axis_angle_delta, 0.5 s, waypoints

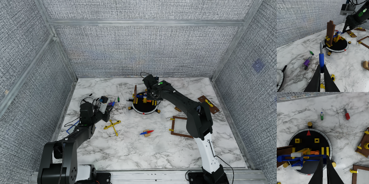R 470 -53 111, 50 -7 -87, -13 -99 1, 8. L 368 222 140, 76 -53 -37, -58 -82 -1, 10. Camera -119 60 885, 63 0 -78, -1 -100 0

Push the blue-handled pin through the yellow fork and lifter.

right position: 0.1 0.7 -0.1; rotation: -0.03 0.27 -0.96 0.2; gripper: 0.0
left position: 0.0 0.0 0.0; rotation: -0.96 0.16 -0.23 0.3; gripper: 0.0
